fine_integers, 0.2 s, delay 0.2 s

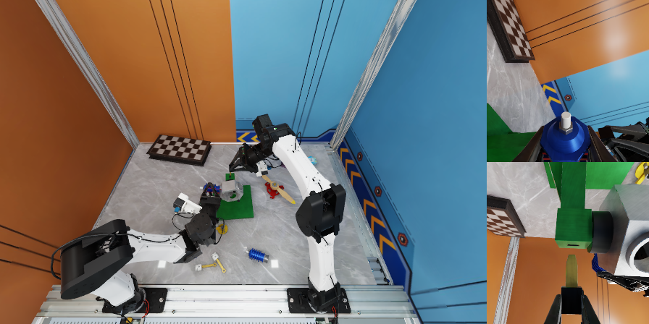R 389 -19 238, -4 77 -64, -100 -8 -3, 20. L 326 71 189, 100 7 1, 1 -35 94, 39. Camera -54 -64 796, 64 1 -77, 0 -100 -1
38926,-1872,23764,-17751,16134,8033,1957,32617,7062,18942,14302,10778,15237,3942

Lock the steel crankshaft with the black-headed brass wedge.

38750,-1667,23037,-17767,16110,8022,0,32597,7052,18931,14304,10777,15237,2944
